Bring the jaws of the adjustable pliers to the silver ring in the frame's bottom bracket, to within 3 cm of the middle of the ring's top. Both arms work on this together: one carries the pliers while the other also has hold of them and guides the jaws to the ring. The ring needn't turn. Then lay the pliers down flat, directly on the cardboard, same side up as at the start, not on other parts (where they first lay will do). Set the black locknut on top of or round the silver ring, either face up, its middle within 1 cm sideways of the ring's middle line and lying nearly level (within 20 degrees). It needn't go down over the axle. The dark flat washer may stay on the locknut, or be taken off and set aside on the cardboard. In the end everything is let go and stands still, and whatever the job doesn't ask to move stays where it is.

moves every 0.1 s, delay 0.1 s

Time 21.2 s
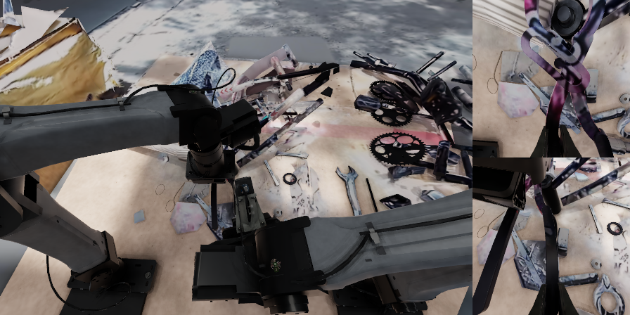C551 R501610298486563576598496521013 L484610321498598522600502501013

hold
R500504500 L501506499
R502509500 L502510500
R502513500 L502514499
R503517500 L501518499
R503515500 L501517498
R503512500 L501513498
R503509500 L501511498
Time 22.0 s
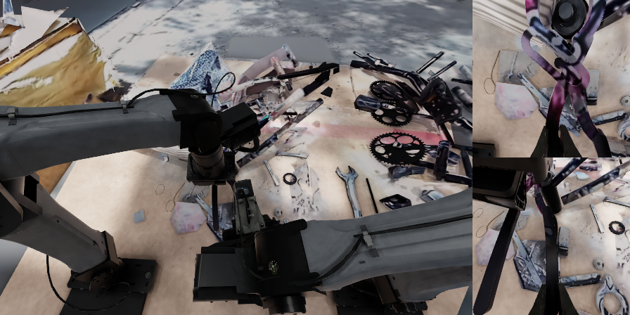C551 R501612298486563577598497520013 L484612321498598522600501503013

R503509499 L501510498
R503509499 L501510498
R503509499 L501510498
R503507499 L500509498
R503505499 L500507498
R502503499 L499505498
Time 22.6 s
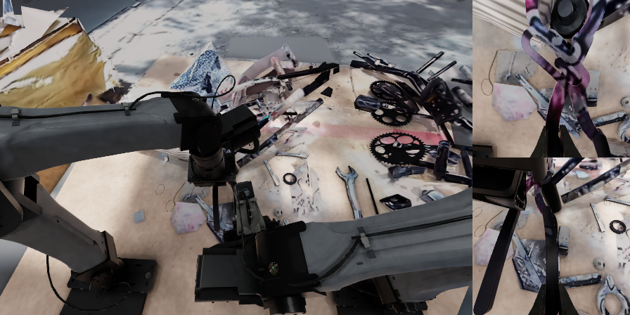C551 R501614298486562577598497520013 L484613321499598522600501503013

R502502499 L499504498
R501502499 L499503498
L499502499
L499502499
L499501500
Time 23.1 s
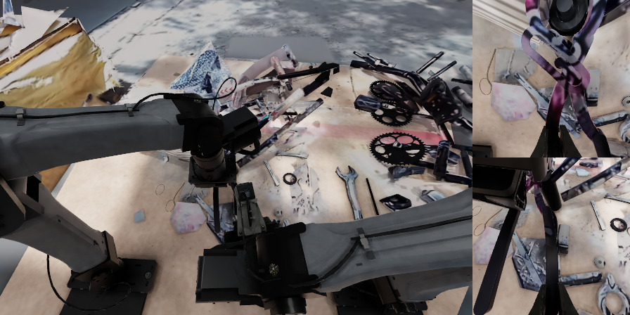C551 R501615298486563576598498520013 L484614321498598521600501503013

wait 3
R501489501 L499490500
R501479501 L499480501
R495469494500497500490 L495470494501498500490
R492463489501495500490 L490464488502496500490
R485472479501490500490 L480473474503492499490
R480479472502487500490 L472479466504488498490
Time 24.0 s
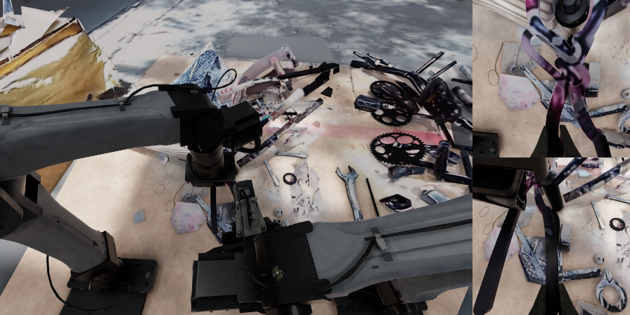C551 R499608293483564575597500523013 L482608316495598519600504506013

R478491469502485499490 L469492461504486498490
R477499469502484499490 L469500460504484498490
R478516475502487499490 L472517467504485498490
R480530478502489498490 L475530472503486498490
R487543486503492497490 L482543480503488498490
